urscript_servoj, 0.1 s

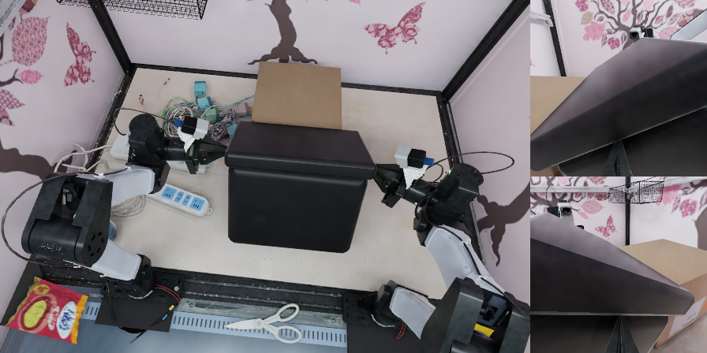R joints -16 68 27 28 -79 -12, 284 -212 228, 45 89 -4, 89 -45 -1, 0. L joints -4 90 35 58 82 -4, 294 112 224, 7 -100 0, -100 -7 0, 0. Camera -82 0 841, 46 3 -89, 10 -99 2
servoj([-0.2790, 1.1822, 0.4710, 0.4932, -1.3756, -0.2051]) # right
rq_move(255) # right
servoj([-0.0756, 1.5623, 0.6157, 1.0071, 1.4253, -0.0639]) # left
rq_move(255) # left

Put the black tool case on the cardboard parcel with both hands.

servoj([-0.3040, 0.9702, 0.3789, 0.4370, -1.4186, -0.1671]) # right
servoj([-0.1025, 1.4191, 0.5169, 1.0324, 1.3998, -0.0793]) # left
